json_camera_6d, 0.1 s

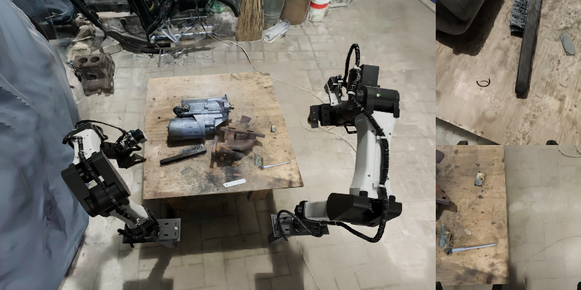R 350 -85 744, -2 5 100, 100 -5 2, 94. L -300 36 881, 57 13 81, 47 76 -45, 53. Camera 900, 1 -49 -87
{"right": {"position": [0.350, -0.085, 0.744], "rotation": [-0.049, -0.997, 0.051, 0.999, -0.047, 0.025], "gripper": 0.094}, "left": {"position": [-0.300, 0.036, 0.881], "rotation": [0.676, -0.638, -0.369, 0.469, 0.758, -0.453], "gripper": 0.053}}

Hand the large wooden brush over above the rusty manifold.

{"right": {"position": [0.350, -0.085, 0.744], "rotation": [-0.049, -0.997, 0.051, 0.999, -0.047, 0.025], "gripper": 0.094}, "left": {"position": [-0.286, 0.047, 0.894], "rotation": [0.679, -0.545, -0.493, 0.319, 0.823, -0.470], "gripper": 0.050}}
